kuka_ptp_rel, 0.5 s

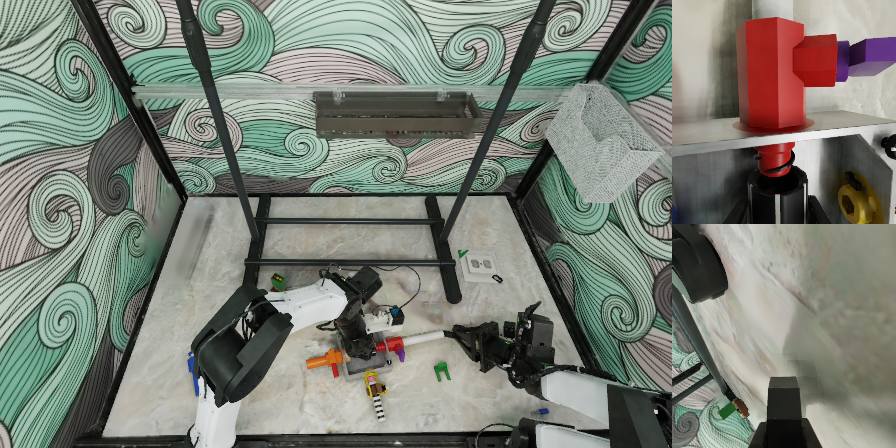R joints -7 75 9 12 -36 72, 253 -241 32, 59 51 -62, -66 -14 -74, 14. L joints -44 114 72 -43 23 30, 218 -7 27, -22 -34 -91, -94 -19 29, 29. Camera -52 74 844, 63 -1 -78, -1 -100 1

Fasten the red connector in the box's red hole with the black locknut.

R: PTP_REL {A1 -0.03, A2 0.00, A3 0.00, A4 -0.08, A5 -0.02, A6 0.00}
R: GRIP(0.0)
L: PTP_REL {A1 0.33, A2 0.27, A3 0.47, A4 -0.27, A5 0.03, A6 0.31}
L: GRIP(0.0)
